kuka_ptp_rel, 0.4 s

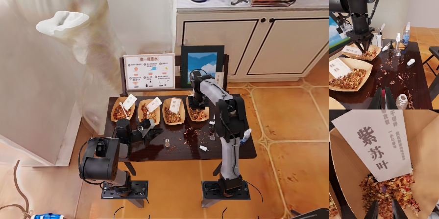R joints 15 122 98 -63 2 13, 405 -126 45, 5 -2 -100, 2 -100 2, 22. L joints -3 84 12 51 68 19, 246 67 107, 31 -94 -15, -95 -32 1, 7. Camera -154 30 940, 53 2 -85, 1 -100 -2

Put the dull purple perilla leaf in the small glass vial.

R: PTP_REL {A1 -0.05, A2 0.30, A3 0.14, A4 -0.11, A5 -0.05, A6 -0.10}
R: GRIP(21.2)
L: PTP_REL {A1 -0.12, A2 -0.22, A3 -0.06, A4 -0.67, A5 -0.06, A6 0.22}
L: GRIP(2.6)
